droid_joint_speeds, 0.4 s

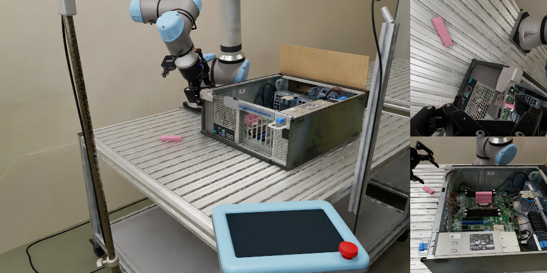R joints 27 -78 100 -76 -84 -90, 315 -260 180, -15 57 -81, -37 73 58, 86. Camera 1218 -1045 525, -70 61 -39, 66 75 0

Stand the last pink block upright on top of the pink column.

[-0.50, 0.11, 0.23, -0.29, 0.23, -0.98, 0.03]
